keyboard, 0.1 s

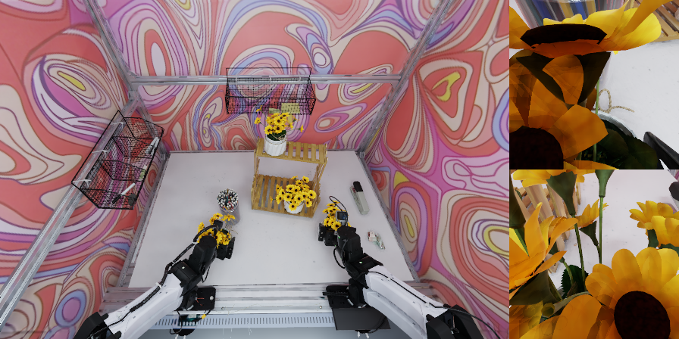R 326 833 370, 3 53 85, 100 0 -4, 93. L -135 834 329, 29 55 78, 94 0 -35, 93. Camera 897, 0 77 63, 100 0 0

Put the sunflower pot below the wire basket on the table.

-
